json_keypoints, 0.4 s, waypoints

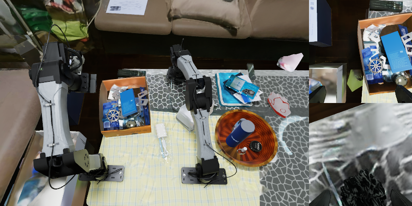R 532 -133 22, 22 -7 -97, -30 -96 0, 80. L 269 274 307, 48 1 -88, 1 -100 0, 92. Camera -162 -22 899, 52 2 -86, 3 -100 -1
{"right": {"points": [505.0, -123.9, 138.8, 546.4, -84.9, 21.9, 516.8, -180.2, 22.3]}, "left": {"points": [212.2, 273.2, 412.6, 270.1, 218.1, 306.9, 268.8, 330.3, 307.3]}}

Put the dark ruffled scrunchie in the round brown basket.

{"right": {"points": [507.2, -127.6, 132.7, 539.8, -117.1, 15.9, 528.0, -155.3, 16.1]}}
